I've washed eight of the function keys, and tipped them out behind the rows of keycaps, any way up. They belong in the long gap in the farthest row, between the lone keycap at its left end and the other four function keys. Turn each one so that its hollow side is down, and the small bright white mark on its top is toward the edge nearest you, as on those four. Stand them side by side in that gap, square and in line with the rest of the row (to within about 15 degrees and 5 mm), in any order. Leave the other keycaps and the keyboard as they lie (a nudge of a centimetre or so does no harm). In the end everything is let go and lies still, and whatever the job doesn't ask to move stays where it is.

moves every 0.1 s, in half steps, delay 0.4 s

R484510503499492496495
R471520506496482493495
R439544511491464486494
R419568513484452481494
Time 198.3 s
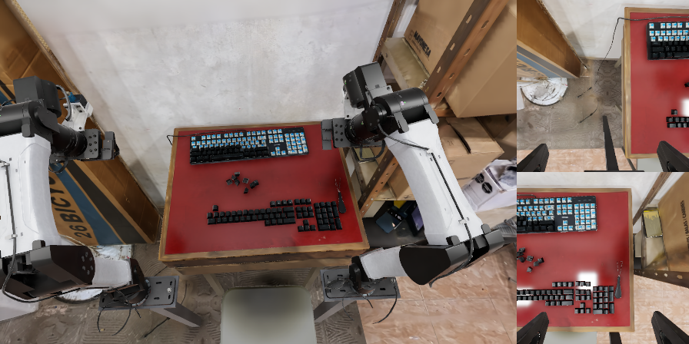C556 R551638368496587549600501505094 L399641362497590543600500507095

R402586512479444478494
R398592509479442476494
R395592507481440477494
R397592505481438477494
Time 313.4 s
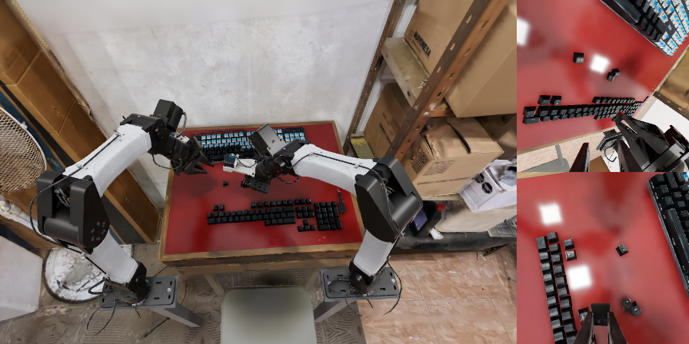C556 R486691365455589511512494599014 L459676370554584511576446535026

R535538491497490466500 L414506497564566571500
R532526497497496476500 L436506505546548556500
R524518499496496482500 L453508508533532540500
R520512500497496486500 L468506511522518526500
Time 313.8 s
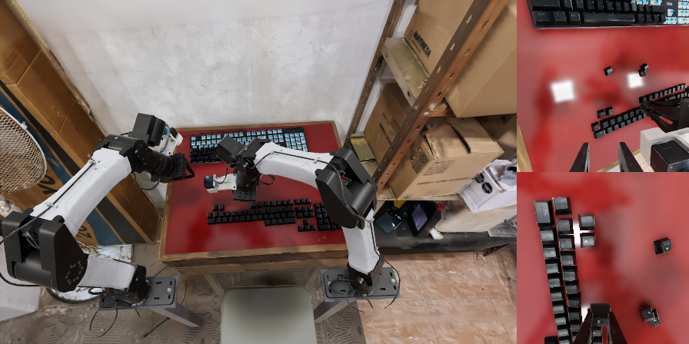C556 R484700360484599506496494600014 L445676364536588531593469482026

R516508501498496488500 L478506513516510517500
R515504501500498490500 L484506513511504512500
R515504501500498490500 L489506515508502509500
R515502501500498490500 L491506514507500507500
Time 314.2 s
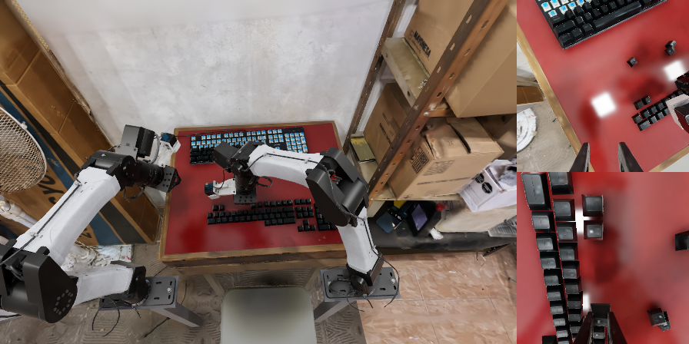C556 R486704359490599504495495600014 L437676362525588540591493459026

R512502500498498490500 L491504514507500505500
R510502500498498492500 L493504514507500505500
R508502498 L493502514505500503500
R506502499 L496502509
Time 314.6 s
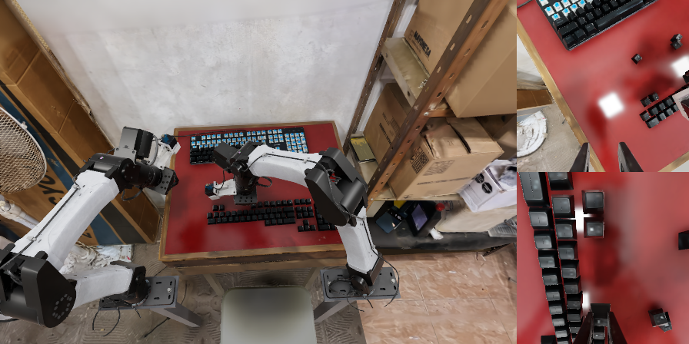C556 R486704360491600505494495600014 L436676362524588541590496456026

L497502507
L498504502
hold
L500504498
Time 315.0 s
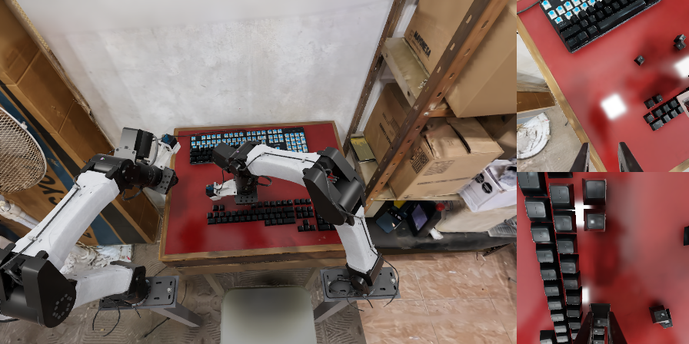C556 R488704360495600504493496600014 L436676364522587544590499456026

L502504498
L502504498
hold
hold
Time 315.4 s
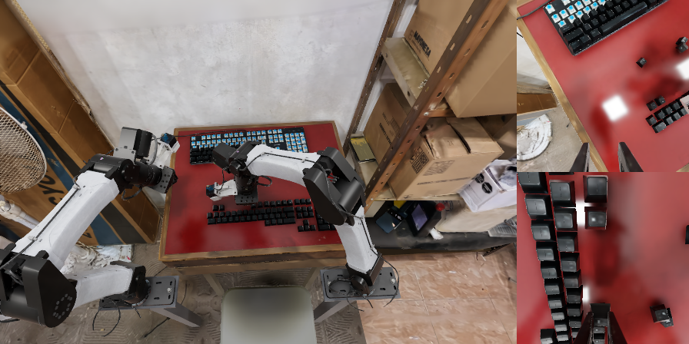C556 R488704359495600504493496600014 L435676364522587544590499456026

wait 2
R500508498498498500500
R500516498498496498500
R498518498
R498516498
R498512500498498498500
R498510500
R500514498
